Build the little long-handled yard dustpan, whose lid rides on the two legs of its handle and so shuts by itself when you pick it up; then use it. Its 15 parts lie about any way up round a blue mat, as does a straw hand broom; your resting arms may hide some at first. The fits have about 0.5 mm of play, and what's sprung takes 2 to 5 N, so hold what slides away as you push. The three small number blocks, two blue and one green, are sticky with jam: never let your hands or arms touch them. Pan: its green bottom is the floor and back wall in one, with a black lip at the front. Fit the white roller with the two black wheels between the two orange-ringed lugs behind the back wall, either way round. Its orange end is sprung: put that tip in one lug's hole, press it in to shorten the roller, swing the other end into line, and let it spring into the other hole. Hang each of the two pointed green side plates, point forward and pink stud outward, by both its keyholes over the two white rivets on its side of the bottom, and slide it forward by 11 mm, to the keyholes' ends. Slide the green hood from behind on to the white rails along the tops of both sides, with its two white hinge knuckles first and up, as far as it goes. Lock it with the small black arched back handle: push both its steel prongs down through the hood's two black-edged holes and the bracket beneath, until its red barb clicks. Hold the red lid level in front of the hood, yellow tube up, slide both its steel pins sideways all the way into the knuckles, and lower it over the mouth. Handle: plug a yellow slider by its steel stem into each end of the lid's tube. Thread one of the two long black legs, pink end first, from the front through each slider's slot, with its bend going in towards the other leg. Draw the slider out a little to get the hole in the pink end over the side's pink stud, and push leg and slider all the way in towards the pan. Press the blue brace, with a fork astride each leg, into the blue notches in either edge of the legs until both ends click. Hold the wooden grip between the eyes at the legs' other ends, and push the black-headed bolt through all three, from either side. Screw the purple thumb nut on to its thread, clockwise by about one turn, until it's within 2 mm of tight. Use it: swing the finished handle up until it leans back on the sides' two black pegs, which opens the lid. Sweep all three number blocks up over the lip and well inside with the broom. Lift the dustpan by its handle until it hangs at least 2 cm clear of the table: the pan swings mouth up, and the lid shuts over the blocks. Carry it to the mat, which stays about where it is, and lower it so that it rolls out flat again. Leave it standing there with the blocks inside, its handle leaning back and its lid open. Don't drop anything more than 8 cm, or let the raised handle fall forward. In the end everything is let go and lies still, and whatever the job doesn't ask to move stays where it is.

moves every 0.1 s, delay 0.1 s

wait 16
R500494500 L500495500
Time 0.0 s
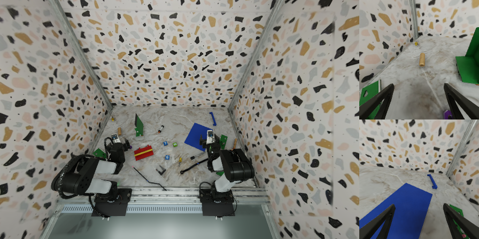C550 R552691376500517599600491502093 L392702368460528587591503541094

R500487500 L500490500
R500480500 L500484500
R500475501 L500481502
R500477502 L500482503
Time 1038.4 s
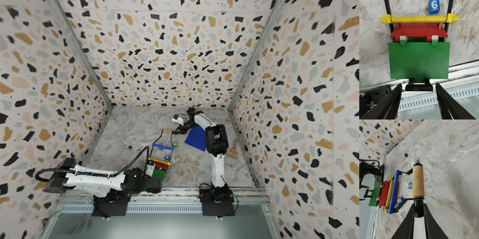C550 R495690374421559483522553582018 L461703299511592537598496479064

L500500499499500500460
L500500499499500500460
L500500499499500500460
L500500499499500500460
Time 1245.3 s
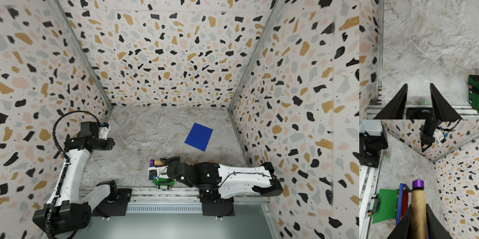C550 R481654303432552551507435576025 L400676344502585552600495503043

R500495512493496499490
R500494510494496499490
R500493510495496499490
R501493507496496499490
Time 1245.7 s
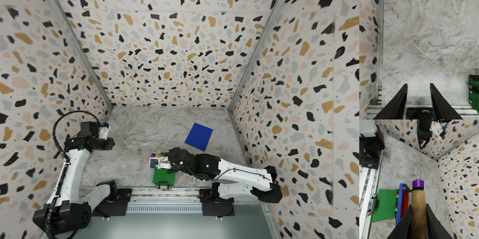C550 R481652310432558545508445583025 L400676344502585552600495503043

R501493502498496499490
R501490503497496500490
R501486506497496500490
R500486504498496500490
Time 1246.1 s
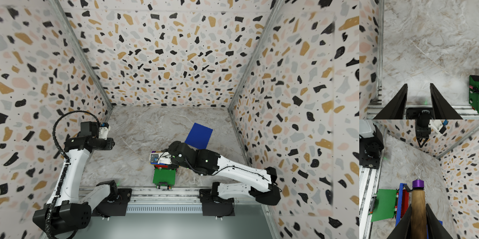C550 R482651313433561542507450586025 L400676344502585552600495503043

R500487500500496501490
R500487498502496502490
R500487498503497502490
R500487498503497503490
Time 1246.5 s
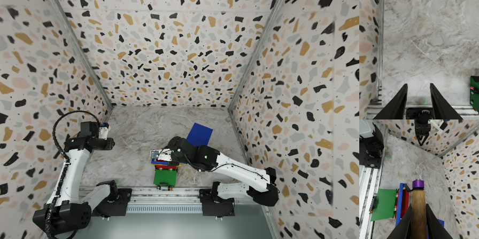C550 R482651315434564539507453588025 L400676344502585552600495503043

R499487498503497503490
R499487498503497503490
R499487498503497503490
R499487498503497503490
R499487498503497503490
R499487498503497503490
R499487498503497503490
R500488499503498503490
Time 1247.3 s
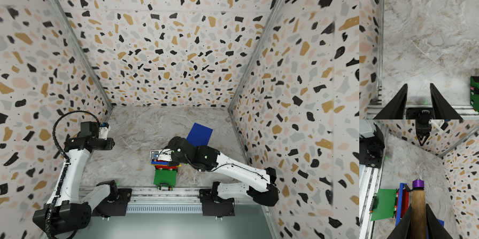C550 R482651314434564539506453588025 L400676344502585552600495503043

R500488500503499503490
R499488501503500504490
R499488502503500504490
R500488502503500504490
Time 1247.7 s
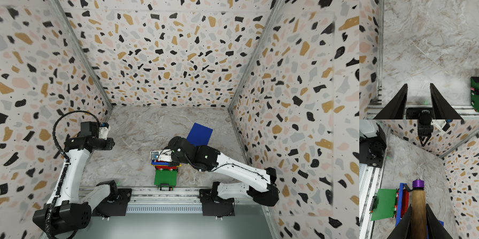C550 R482651314434565537504453588025 L400676344502585552600495503043

R499488502503500504490
R499488502503501504490
R499488502502501504490
R500488502503501504490
R500488502503501504490
R499488503503501504490
R499489502503501504490
R499488502503501504490
R499488503503501504490
R499488503503501504490
R499488503503501504490
R499488502502501504490
R499488502503501504490
R499489502502501504490
R499489503502501504490
R499488503503501504490
R499488503503501504490
R499489502503501504490
R499489503502501504490
R499488503502501504490
R499489503502501504490
R498489502503501504490
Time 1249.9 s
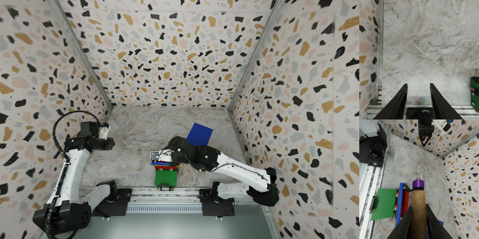C550 R482651313434565537503453588025 L400676344502585552600495503043

R498489502503501504490
R498488503503501505490
R499489503503501505490
R499489503503501505490
R499489503503501504490
R499489503503501504490
R499489503502501505490
R499488503502501505490
R498489503502501505490
R498489502502501505490
R498489502502501505490
R498482504501501505490
R498476506500501505490
R498470506500501505490
R496468506501501505490
